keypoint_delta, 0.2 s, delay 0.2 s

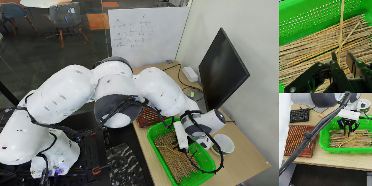R 257 790 307, -34 94 -2, -7 -1 100, 25. Camera 875, 4 74 67, 100 -6 0

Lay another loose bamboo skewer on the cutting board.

R495515500504500500505501500
